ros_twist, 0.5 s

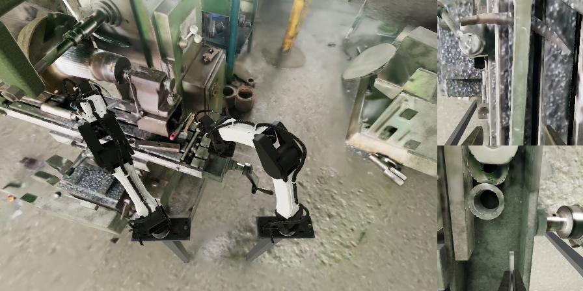R 302 -7 24, 17 -13 -98, -30 -95 7, 3. L 400 500 84, 19 28 -94, 94 -34 9, 53. Camera -194 47 901, 53 -3 -85, -2 -100 3

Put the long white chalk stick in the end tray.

right_twist: {linear: {x: 0.001, y: 0.001, z: -0.080}, angular: {x: 0.01, y: -0.01, z: 0.00}}
right_gripper: {position: 0.000}
left_twist: {linear: {x: 0.002, y: -0.001, z: 0.000}, angular: {x: 0.00, y: -0.01, z: 0.00}}
left_gripper: {position: 0.054}
